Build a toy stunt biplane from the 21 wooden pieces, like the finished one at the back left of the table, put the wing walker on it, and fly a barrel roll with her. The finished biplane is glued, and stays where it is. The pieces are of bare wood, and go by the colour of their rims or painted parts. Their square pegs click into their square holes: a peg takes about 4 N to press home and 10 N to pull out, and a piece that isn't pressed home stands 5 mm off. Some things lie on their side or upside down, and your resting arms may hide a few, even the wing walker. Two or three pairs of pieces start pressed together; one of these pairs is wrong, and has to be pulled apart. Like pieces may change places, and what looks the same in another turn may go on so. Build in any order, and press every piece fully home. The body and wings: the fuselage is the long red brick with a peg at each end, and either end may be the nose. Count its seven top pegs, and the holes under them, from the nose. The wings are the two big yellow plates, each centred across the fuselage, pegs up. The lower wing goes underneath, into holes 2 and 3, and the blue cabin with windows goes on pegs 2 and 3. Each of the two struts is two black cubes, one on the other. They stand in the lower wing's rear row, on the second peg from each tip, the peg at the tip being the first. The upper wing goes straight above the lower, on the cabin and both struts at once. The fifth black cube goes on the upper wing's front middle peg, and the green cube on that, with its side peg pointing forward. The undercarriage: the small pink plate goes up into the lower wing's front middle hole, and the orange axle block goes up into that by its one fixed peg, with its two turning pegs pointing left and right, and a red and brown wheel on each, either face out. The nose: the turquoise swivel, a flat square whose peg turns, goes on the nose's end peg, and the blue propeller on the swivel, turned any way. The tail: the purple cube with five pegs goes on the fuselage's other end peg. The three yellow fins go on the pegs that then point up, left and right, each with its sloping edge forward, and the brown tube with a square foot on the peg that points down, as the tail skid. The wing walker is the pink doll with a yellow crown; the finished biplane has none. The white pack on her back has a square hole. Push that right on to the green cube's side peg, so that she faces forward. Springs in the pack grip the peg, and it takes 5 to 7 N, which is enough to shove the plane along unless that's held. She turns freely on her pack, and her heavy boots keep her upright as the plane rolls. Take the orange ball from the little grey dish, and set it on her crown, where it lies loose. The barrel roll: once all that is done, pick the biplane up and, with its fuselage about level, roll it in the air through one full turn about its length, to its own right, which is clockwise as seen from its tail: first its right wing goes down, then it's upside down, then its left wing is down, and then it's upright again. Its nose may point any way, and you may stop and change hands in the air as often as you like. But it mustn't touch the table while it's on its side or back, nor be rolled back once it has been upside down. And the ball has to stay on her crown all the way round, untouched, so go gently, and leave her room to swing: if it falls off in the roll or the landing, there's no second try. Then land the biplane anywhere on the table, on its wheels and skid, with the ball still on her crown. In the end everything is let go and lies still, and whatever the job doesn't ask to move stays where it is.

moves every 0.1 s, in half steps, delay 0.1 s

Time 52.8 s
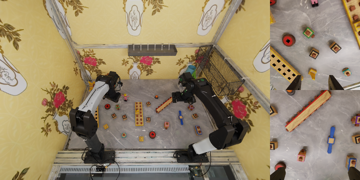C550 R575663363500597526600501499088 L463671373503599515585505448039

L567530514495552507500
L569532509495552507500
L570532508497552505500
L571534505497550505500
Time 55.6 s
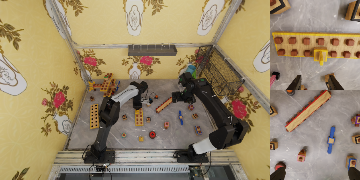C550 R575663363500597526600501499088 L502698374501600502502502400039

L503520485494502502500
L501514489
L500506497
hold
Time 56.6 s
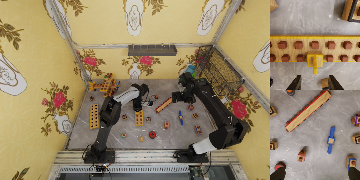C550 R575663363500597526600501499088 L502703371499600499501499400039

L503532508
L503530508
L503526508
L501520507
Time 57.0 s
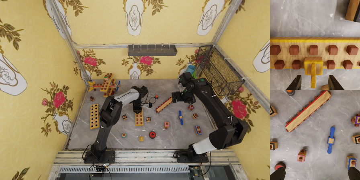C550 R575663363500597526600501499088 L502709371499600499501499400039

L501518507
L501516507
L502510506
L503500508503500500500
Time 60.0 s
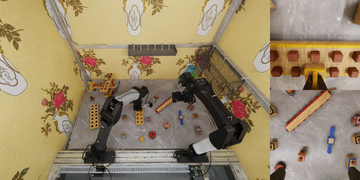C550 R575663363500597526600501499088 L503708374500600502501502400005

L490436485
L501446482497494492496
L513454477499486480496
L530450484504480466496
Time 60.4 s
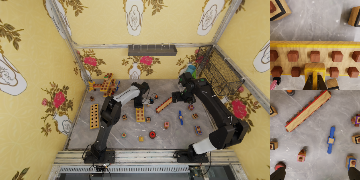C550 R575663363500597526600501499088 L504700375501600503501503400005

L545444490508478455496
L557444498509478447496
L562448502509478444496
L564450500508480443496
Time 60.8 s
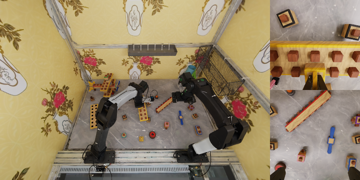C550 R575663363500597526600501499088 L509693373520598508513506401005

L565444502508480440496
L567436501509484437496
L567426501509486434496
L566418499509490431496
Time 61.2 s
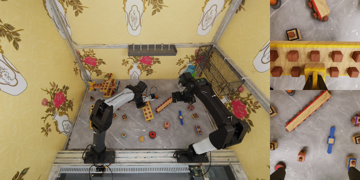C550 R575663363500597526600501499088 L516689372540591514523505403005

L563414496509492431496
L558408490508494430496
L554404488508496430496
L548398480508500430496
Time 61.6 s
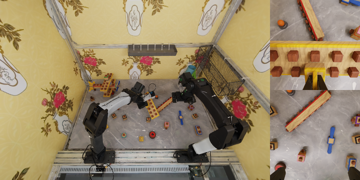C550 R575663363500597526600501499088 L522682370561577518529500404005

L545392477510504429496
R487502503504506515500 L538388467510508429496
R474504505508512527500 L533384461510512429496
R459504507513516538500 L524384450511516430496
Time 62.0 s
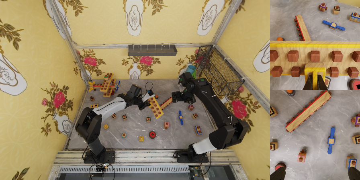C550 R574664364498596527600503498088 L526673365579558519529493404005

R454502503514518547500 L517382444513520429496
R450490504517518553500 L508386433514524430496
R445484508519518556500 L502388425515528432496
R455486508513512543500 L501404443515524448496
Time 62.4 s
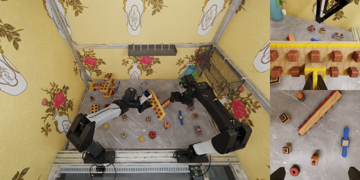C550 R569665364481592534597524489088 L526664356592535514520486403005

R457484506512510541500 L493412437517526451496
R457482506512508544500 L484418428517528451496
R464486503510508538500 L481434431515524458496
R462480500511506543500 L475442423516528459496
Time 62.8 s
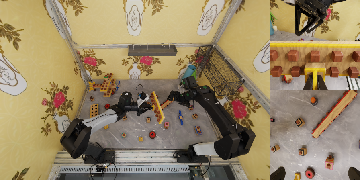C550 R564664365469587538591538486088 L525658348598520507510485402005

R457476501512506544500 L471446418519528460496
R460478498511504540500 L470456424518526465496
R456472496512502544500 L474470434518522471496
R453468496511502550500 L476482447519518472496
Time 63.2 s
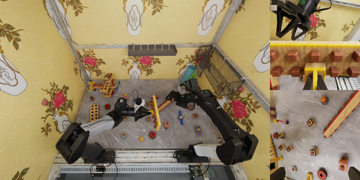C550 R560663364457580543583553484088 L522657339600507497498486401005

R452466487511500555500 L482482461517514479496
R449460484512498560500 L486476473515510483496
R448454480512494560500 L492468486514506486496
R449450477510490561500 L493474488511504489496
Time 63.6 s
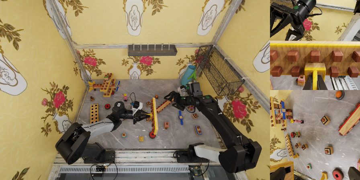C550 R555661362442567546568571483088 L520657334600501492493489401005

R451448470510486561500 L493480491510504490496
R455450462510482561500 L493482491508504491496
R457450452509478559500 L493484491509504493496
R459448445507474558500 L494488492508502494496
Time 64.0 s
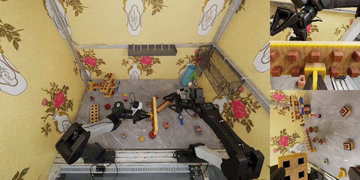C550 R549657357425548545547587486088 L520655334600499491491492401005

R462448436508470555500 L495492494505502496496
R465452426507466553500 L496494495
R470458417506462549500 L498494497
R475464410505458545500
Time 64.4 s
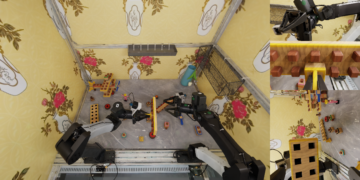C550 R544653347410525535523597489088 L519654333599497490490494401005

R482468432506466533500
R486476434505466526500
R489480437506468521500 L501504502
R492490438506470518500 L501504502
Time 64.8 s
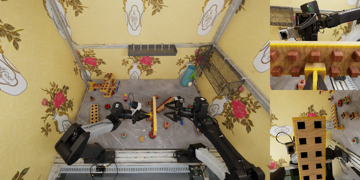C550 R542651340404513524511599491088 L519653333599497490490495401005

R494492441505474516500 L500504503
R495492455506480511500 L501504502
R489490470506484508500 L501504502
R484490480507488505500
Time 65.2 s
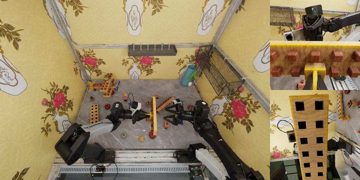C550 R541651333401507515505599491088 L519653333599497490490495401005

R480496485507490505500
R479500486505492503500
R481502492504496502500
R481500495
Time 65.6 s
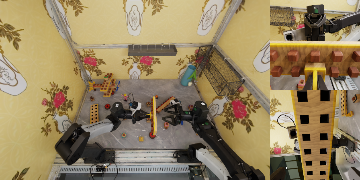C550 R539650331401505510504600493088 L519653333599497490490495401005

R488500497
R493502498
hold
hold
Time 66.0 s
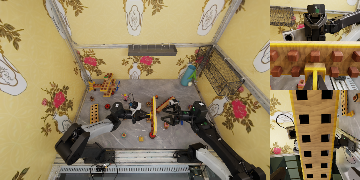C550 R537650331401505510504600493088 L519653333599497490490495401005

R499502496
R498502494
R498502494
R499502496
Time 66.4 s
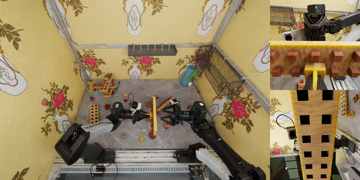C550 R537650331401505510504600493088 L519654333599497490490495401005

hold
hold
hold
hold
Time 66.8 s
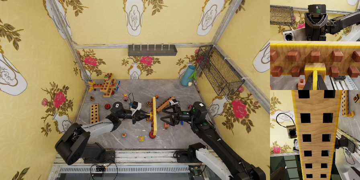C550 R537650331401504510504600495088 L519654333599497490490494401005

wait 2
R488504504498498501500
R476508509
R465502510
R462496513501502502500
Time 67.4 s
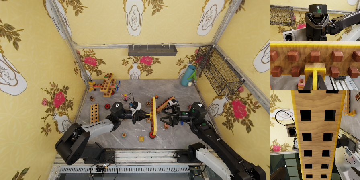C550 R534650330400504508503600495088 L519654333599497490490494401005

R471492515502506503500
R476488514505506503500
R480488516505506503500
R478492515503506500500
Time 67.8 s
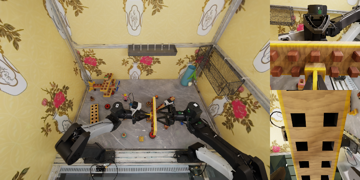C550 R529651331400504507503600494088 L519654333599497490490494401005

R480492513501506502500
R480490513503506500500
R480488513504504502500
R487488513
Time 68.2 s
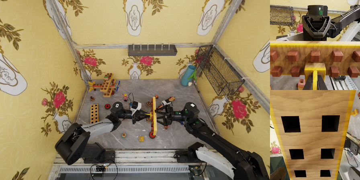C550 R526652331400504507504600493088 L519654333599497490490494401005

R494486512504504502500
R502484509504504502500
R502486509504504502493
R502486509504504502493
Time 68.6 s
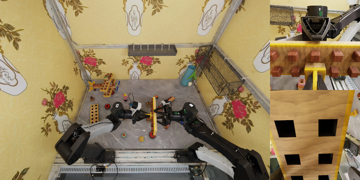C550 R525652332400504508504600493087 L519654333599497490490494401005

R501486507504502502460
R501484507504502502460
R502490506501502502460 L500494500
R501492504501502502460 L500492500
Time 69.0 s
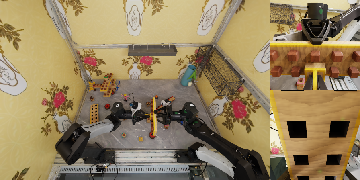C550 R525652332400504508503600494063 L519655333599498490489493401005

R501490504501502502460 L498492501
R501490504501502502460 L498492501
R501492504 L500492500
R501492504 L500492500
R501492504 L500494500
R501492504 L500494500
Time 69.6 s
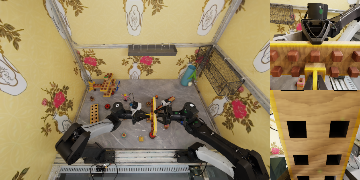C550 R525652332400504508503600494063 L519655333599497490489493401005

R501494504 L500494500
R500496503
R500496503
R500496503
R500498503
hold
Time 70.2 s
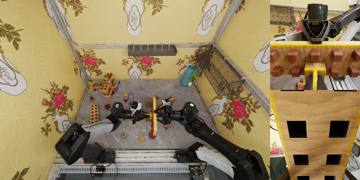C550 R525651332400503508503600494063 L519654333599497490490494401005

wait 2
R504500505 L493504508500496500496
R508502507500504500490 L487508513498494501496
R512502509500506500490 L482508516498492501496
R514502512500508500490 L477510523498490501496
R517502512500508500490 L474512525498488501496
R520502512500510500490 L473514527497488502496
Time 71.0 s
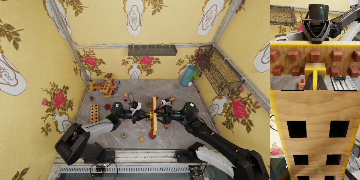C550 R525651333400503509502600494063 L519654333600497491491494401005

R520502512500508500490 L473512527497488502496
R511504501 L483514514497492502496
R499508483499492498490 L497518492497502502496
R497508477499488498490 L502518486495506504496
